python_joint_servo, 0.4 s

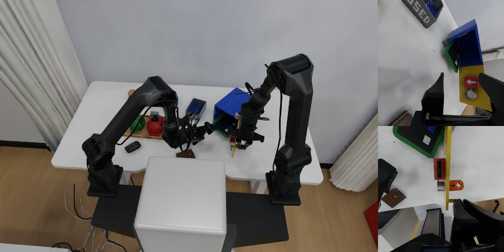R joints 27 108 -31 0 17 41, 201 -200 111, 1 1 -100, -21 -98 -1, 14. L joints -51 145 -50 -5 -60 -64, 298 -58 80, 59 -65 -48, -2 -61 80, 80. Camera -478 -11 983, 67 3 -74, 5 -100 0
right.servo_j([0.463, 1.877, -0.549, -0.007, 0.294, 0.708])
right.gripper.move(0.014)
left.servo_j([-0.882, 2.522, -0.875, -0.089, -1.054, -1.118])
left.gripper.move(0.080)

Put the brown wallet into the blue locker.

right.gripper.move(0.007)
left.servo_j([-0.847, 2.423, -0.710, -0.003, -0.999, -0.776])
left.gripper.move(0.079)
